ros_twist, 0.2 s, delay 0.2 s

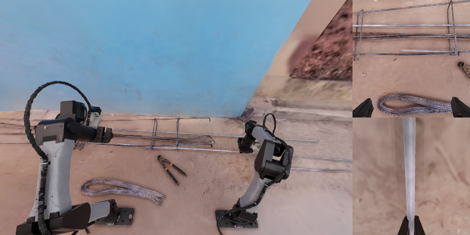R 359 -433 19, -3 -5 -100, -100 5 3, 8. L 277 351 300, 48 1 -88, -2 -100 -2, 93. Camera -53 12 828, 65 -1 -76, 2 -100 2

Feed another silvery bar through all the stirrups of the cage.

right_twist: {linear: {x: -0.001, y: 0.199, z: -0.009}, angular: {x: 0.00, y: 0.01, z: 0.00}}
right_gripper: {position: 0.000}
left_twist: {linear: {x: 0.000, y: 0.000, z: 0.000}, angular: {x: 0.00, y: 0.00, z: 0.00}}
left_gripper: {position: 0.093}
